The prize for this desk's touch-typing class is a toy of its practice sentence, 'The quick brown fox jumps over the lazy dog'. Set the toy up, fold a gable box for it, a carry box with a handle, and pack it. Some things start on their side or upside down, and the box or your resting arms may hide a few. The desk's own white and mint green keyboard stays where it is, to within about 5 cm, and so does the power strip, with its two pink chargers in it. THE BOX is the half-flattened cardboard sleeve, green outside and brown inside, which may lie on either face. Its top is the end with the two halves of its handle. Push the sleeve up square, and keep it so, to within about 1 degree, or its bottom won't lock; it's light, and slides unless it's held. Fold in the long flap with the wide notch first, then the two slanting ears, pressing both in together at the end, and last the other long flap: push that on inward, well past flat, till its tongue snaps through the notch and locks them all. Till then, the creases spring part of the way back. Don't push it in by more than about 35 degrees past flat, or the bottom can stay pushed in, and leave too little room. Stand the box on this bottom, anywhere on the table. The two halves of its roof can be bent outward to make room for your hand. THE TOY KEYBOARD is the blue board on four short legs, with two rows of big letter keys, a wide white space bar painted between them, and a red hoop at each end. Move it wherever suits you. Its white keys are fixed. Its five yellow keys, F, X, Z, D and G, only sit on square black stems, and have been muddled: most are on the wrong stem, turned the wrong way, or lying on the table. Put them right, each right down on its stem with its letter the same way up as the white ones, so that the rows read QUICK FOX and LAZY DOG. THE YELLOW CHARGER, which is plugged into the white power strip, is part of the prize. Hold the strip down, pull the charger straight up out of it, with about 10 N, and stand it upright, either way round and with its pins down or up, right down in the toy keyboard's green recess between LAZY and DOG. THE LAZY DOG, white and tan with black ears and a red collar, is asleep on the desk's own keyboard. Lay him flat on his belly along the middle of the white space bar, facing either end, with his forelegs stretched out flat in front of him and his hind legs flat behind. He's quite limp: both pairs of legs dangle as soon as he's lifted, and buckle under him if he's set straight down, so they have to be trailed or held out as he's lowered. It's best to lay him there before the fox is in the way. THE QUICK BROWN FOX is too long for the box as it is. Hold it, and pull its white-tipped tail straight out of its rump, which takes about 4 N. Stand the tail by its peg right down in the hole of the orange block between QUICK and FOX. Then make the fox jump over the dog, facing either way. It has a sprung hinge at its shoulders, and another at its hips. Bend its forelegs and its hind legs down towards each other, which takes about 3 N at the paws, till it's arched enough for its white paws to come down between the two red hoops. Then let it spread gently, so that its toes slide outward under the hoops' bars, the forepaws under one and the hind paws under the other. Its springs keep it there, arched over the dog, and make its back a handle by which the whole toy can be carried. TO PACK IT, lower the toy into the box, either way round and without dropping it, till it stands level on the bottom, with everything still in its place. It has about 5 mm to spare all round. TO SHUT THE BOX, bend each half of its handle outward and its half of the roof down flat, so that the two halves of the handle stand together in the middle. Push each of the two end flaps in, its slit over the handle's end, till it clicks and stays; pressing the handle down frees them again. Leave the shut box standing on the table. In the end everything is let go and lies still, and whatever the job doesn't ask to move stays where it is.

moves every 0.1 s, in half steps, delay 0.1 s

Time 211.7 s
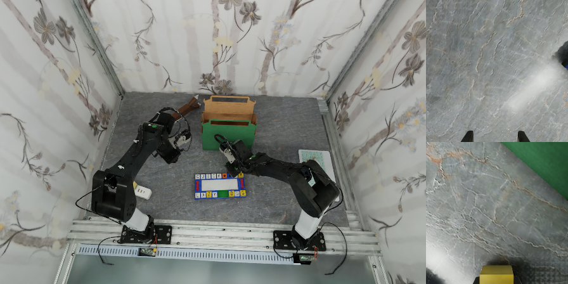C560 R522741357469588535577501564022 L459718354512599508567498426034

R508510506504504498490
R508510506504504498490
R508510506504504498490
R508510506504504498490
R508508506504504498490
R508508506504504498490
R508508504
R506508504
R506508504
R506508504
R506508504
R506508504
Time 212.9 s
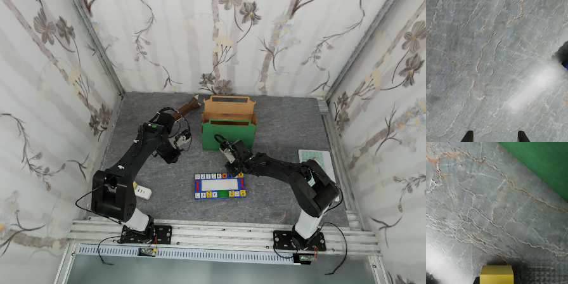C560 R522741357470588536577501563022 L459718354512599508567498426034

R506506504
R504504502
R504504500
R504504500
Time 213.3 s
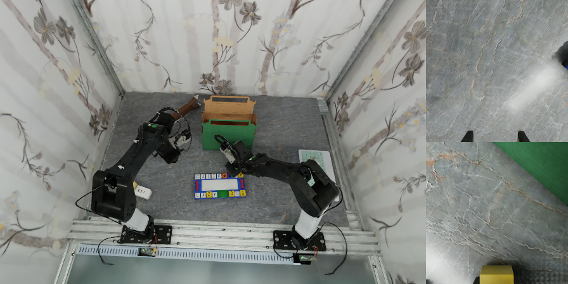C560 R522742358470588537578500563022 L459718354512599508567498426034

R504504498
R504504498
R504504498
R504504498
R504464498
R504424498
R504424498
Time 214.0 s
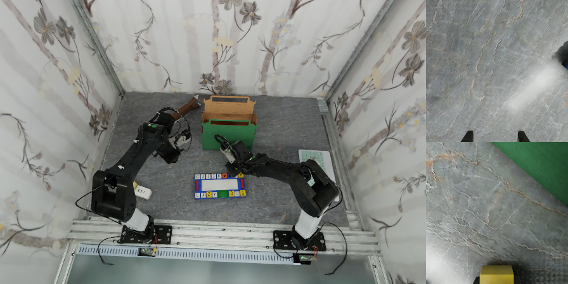C560 R523742358471588537578500562022 L459718354512599508567498426034

R500430502
R510422482500514502490
R521412460492528500490
R527394450490540500490
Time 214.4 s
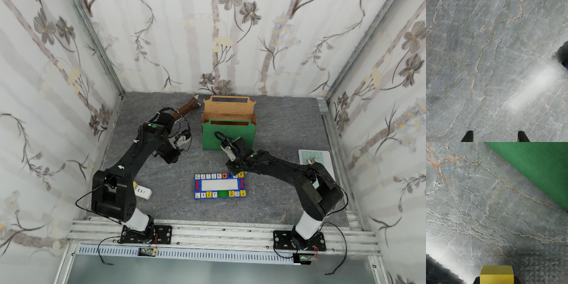C560 R524736356474590535580500560022 L459718354512599508567498426034

R529386450492546502490
R537406455492550500490
R547430457488554496490
R549446463490554494490
